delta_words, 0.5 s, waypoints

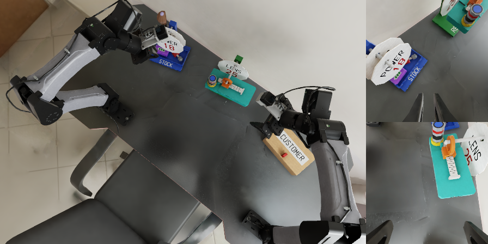R 268 765 181, -53 76 37, 58 1 81, 92. L -100 744 393, 56 81 14, 24 0 -97, 16. Camera 952, 0 98 19, 100 0 0

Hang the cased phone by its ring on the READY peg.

done
